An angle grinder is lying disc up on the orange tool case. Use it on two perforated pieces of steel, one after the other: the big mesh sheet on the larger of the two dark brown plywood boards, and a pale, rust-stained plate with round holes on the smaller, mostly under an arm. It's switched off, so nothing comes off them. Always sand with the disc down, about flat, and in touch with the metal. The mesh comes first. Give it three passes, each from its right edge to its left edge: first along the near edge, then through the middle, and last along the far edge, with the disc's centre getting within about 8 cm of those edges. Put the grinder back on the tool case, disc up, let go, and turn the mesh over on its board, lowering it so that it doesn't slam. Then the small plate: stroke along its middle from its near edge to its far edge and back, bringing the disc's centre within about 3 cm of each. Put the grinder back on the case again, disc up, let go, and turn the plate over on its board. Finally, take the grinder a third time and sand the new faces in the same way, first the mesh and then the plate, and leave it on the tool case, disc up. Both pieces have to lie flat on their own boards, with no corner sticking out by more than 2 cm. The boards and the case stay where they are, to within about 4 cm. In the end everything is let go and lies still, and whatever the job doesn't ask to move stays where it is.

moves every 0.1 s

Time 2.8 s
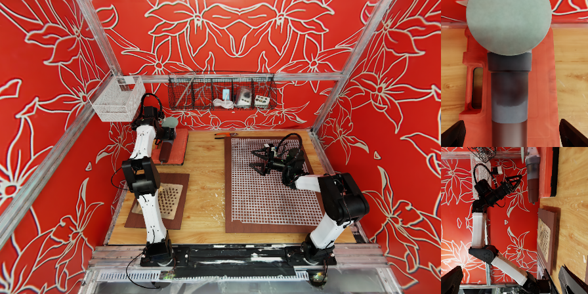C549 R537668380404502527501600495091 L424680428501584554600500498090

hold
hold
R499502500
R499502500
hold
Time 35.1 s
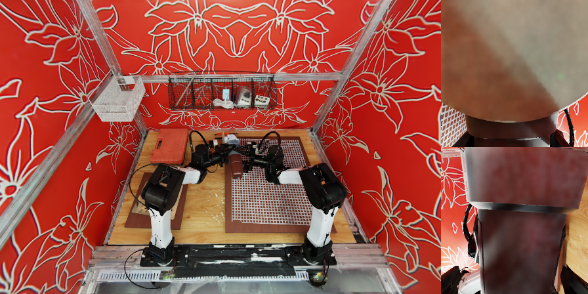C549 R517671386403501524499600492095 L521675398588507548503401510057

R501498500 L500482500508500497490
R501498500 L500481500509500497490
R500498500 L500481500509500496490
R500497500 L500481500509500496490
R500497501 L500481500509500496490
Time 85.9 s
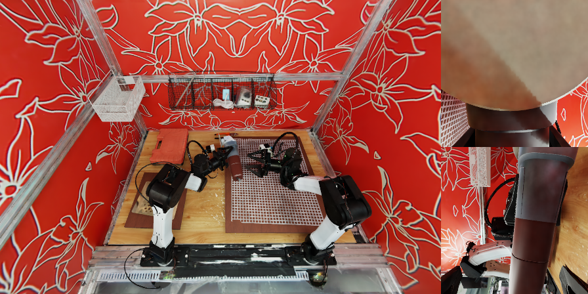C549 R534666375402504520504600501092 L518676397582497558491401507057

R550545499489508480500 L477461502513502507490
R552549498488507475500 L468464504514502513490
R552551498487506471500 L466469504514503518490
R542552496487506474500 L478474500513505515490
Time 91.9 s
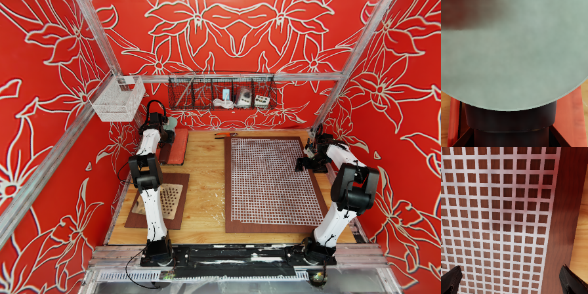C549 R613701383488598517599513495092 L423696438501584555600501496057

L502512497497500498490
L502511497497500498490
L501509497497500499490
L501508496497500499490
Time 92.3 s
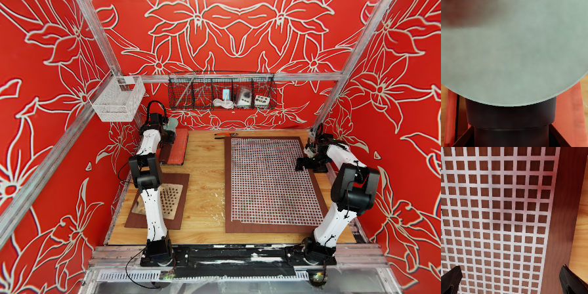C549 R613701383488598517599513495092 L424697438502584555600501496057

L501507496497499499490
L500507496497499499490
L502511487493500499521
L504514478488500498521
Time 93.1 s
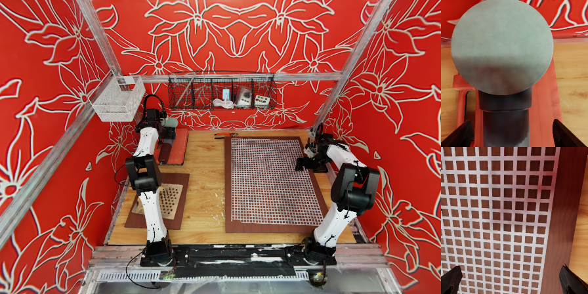C549 R613701383488598517599513495092 L426683436505578562600499493077

L512503417481509500500
L520519417485517501500
L529537422490525502500
L533541436496529502500
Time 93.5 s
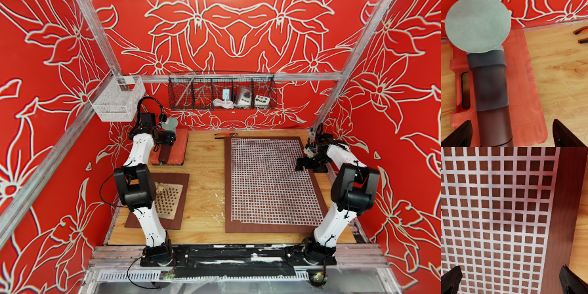C549 R613701383488598517599513495092 L432676419514576564597501477077

L535541446501532503500
L535538450503533503500
L536535451505534503500
L537533450506534502500
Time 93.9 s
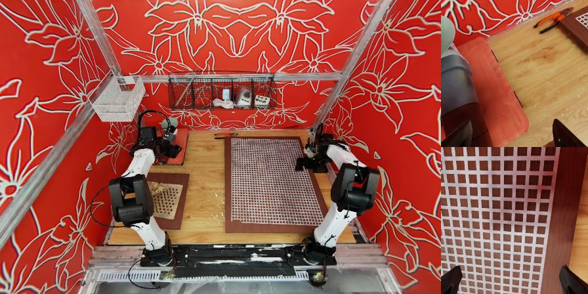C549 R613701383488598517599513495092 L442678409533564569585512449077

L538533449506534502500
L538534448505534502500
L538535448505534502500
L539535447504534502500
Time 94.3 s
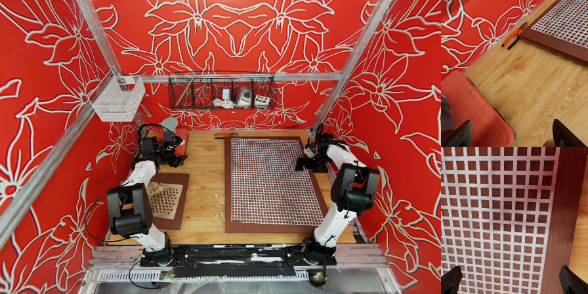C549 R613701383488598517599513495092 L453678400554550568563529428077

L540536445503534502500
L540535444503534502500
L540532445505534502500
L541530447508535503500
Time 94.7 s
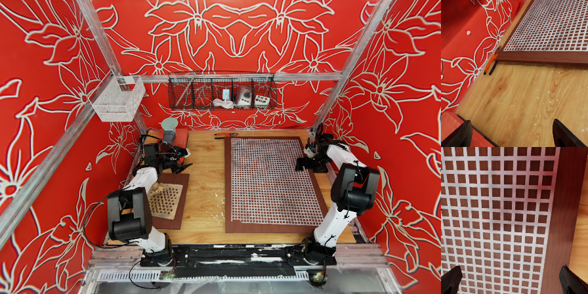C549 R613701383488598517599513495092 L463678391572540558536550421077

L541528448509535504500
L540528449510534505500
L537529451508531505500
L533530453506528505500
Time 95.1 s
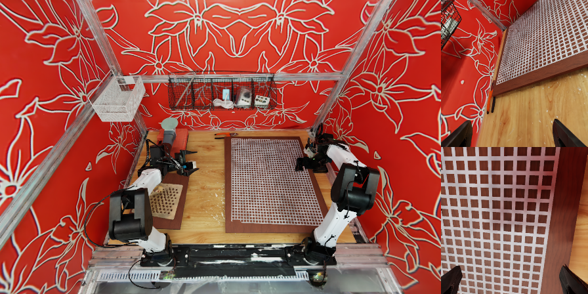C549 R613701383488598517599513495092 L475675384585531542506574433077

L521532461497519503500
L511535467488511502500
L504537471481505501500
L503538473477502500500
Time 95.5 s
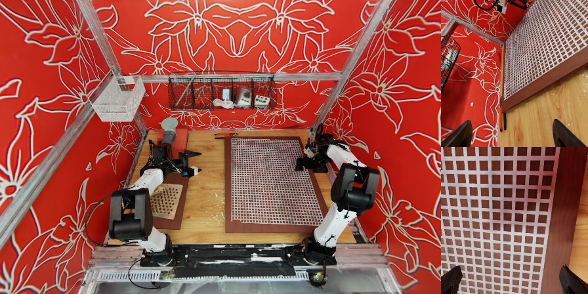C549 R613701383488598517599513495092 L478674381589527536496584446077

L502538474475501500500
L502539474474500500500
L502537476474500500500
L502532478476500500500
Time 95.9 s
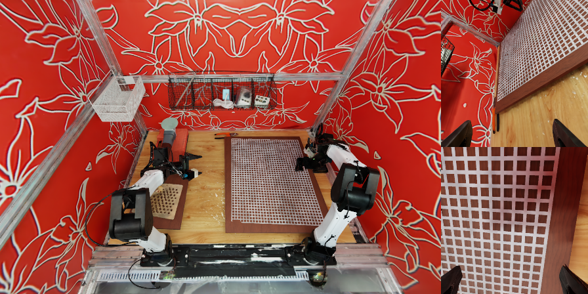C549 R613701383488598517599513495092 L479678379589529534495581441077

L501525482479500500500
L501519485482499500500
L500515487485499500500
L500511490488499500500
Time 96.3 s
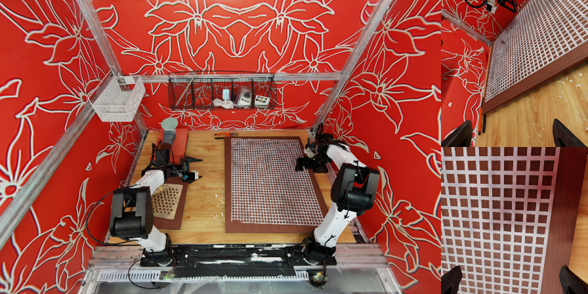C549 R613701383488598517599513495092 L479681377590532531495576435077

L500509492490499500500
L500506494493499500500
L500504496495500500500
L500502498
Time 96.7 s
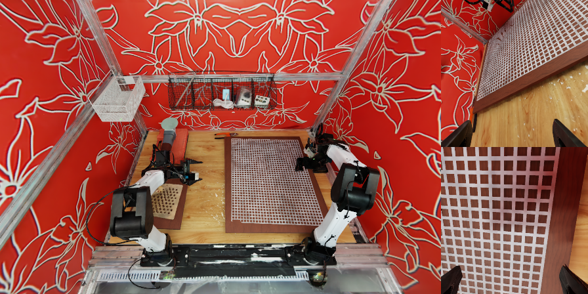C549 R613701383488598517599513495092 L479683374589535528495570429077

hold
L500498501
L500496502
L500496503
L500496503
L500496503
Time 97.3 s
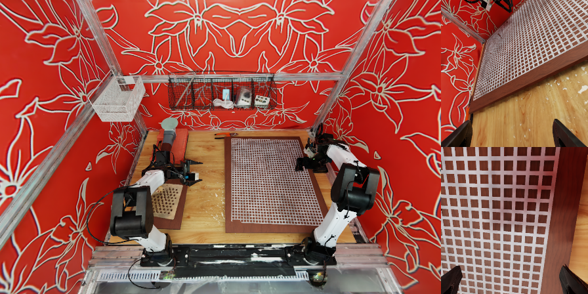C549 R613701383488598517599513495092 L479684374589535528495569428077

L500497502
L500498502
hold
hold
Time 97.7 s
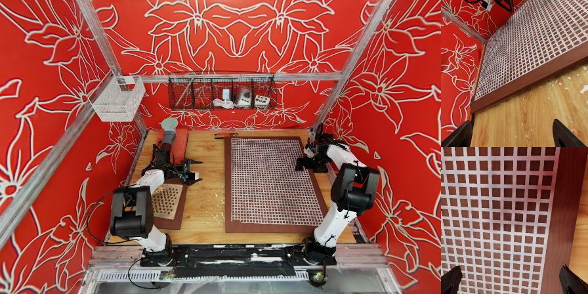C549 R613701383488598517599513495092 L479683374589535528495569428077

hold
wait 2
R500509503501503500500
R499519506501505500500
R500521506501505500500
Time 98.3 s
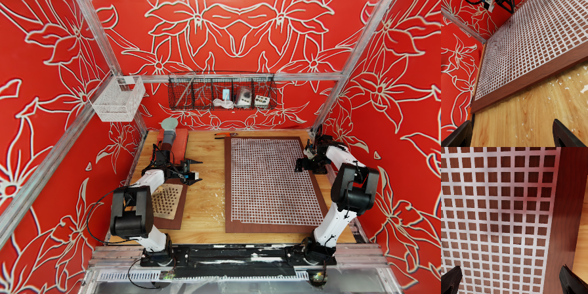C549 R613703382488598517599513493092 L479683375589535528495569428077

R500518508502503500500
R500517508
R500518506
R499517504
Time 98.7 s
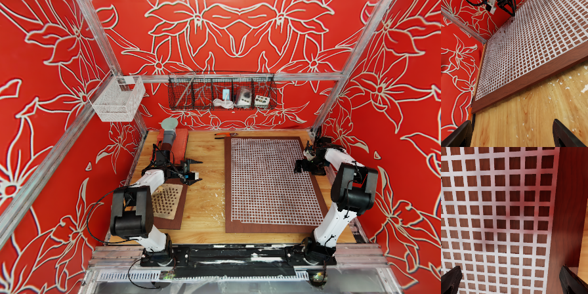C549 R613707383489597520599513491092 L479683375589535528495570429077

R499515504
R490512504
R480511504
R473511503498501502500
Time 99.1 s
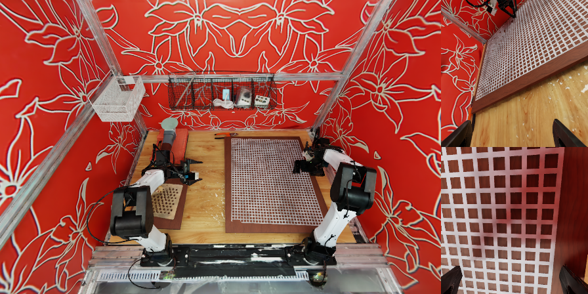C549 R612708384490597520599512490092 L479683375589535528495570429077

R468510504
R463509503499500504500
R456508502499499506500
R449507502499497508500
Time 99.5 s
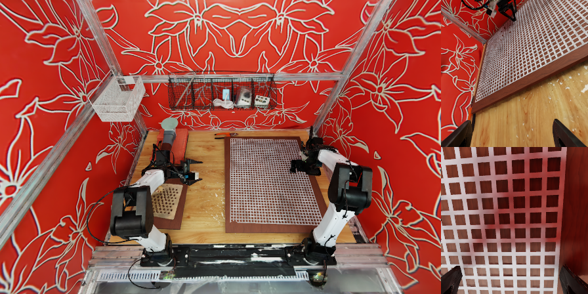C549 R608709385496598521599506488092 L479683375589535528495570429077

R445507501498497510500
R445507500498497511500
R446508499498498511500
R447509499498498512500
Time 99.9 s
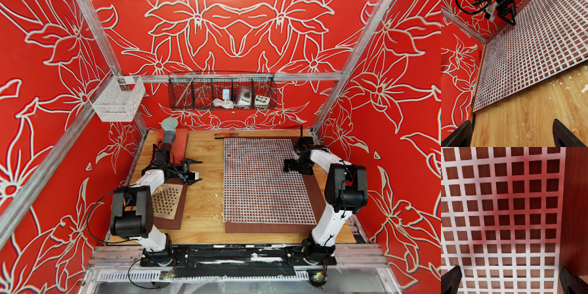C549 R600709387497598522599506488093 L479683375589535528495570429077

R449509498498498512500
R452509497497497512500
R458510496497497512500
R460509495496496512500
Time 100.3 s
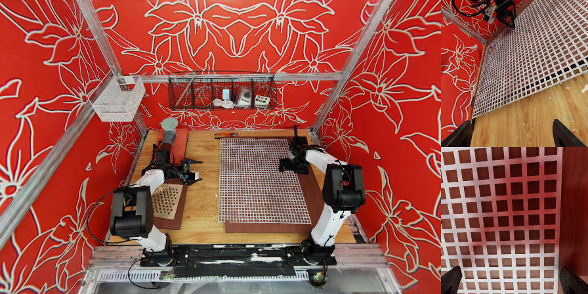C549 R595709388496597523599507487093 L479683375589535528495570429077

R461510495496496512500
R459510495496496512500
R458509495496496512500
R458509495496496512500
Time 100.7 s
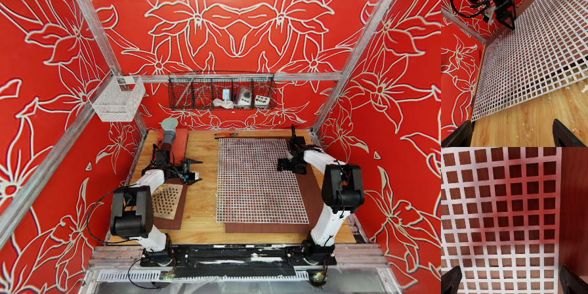C549 R592709388496597523599507487093 L479683375589535528495570429077

R460509496496496512500
R463510496496496511500
R466510495496495511500
R468510495496495511500
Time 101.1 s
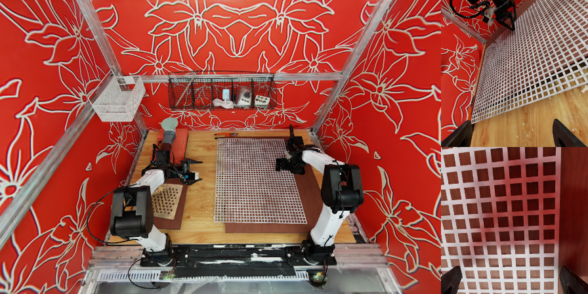C549 R590709388495597523599508487093 L479683375589535528495570429077

R469510495496495511500
R500500500500500500500
hold
R498501500
R497501500
R496501500
R496501500
R496501500
R497501500
R498501500
R498501500
R498500500
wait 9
R499485498 L502510510499502499500
R499470497 L505519521498504498500
R499445491504500500500 L508531534498506496500
R501424488510500499500 L509536539499508496500
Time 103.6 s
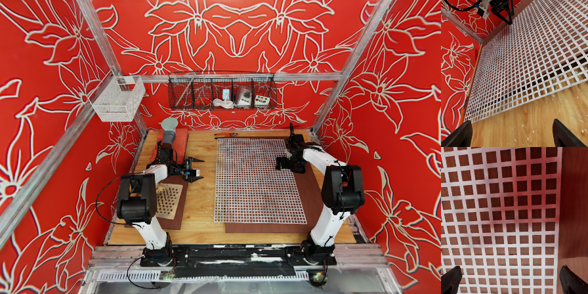C549 R589702386494597523599509488093 L481691382591534523494566425077

R506407477521500497500 L511534538502509496500
R509400469528500495500 L512530534505509496500
R511403462532500494500 L517523520510509497500
R512410459532501493500 L520519510514508499500
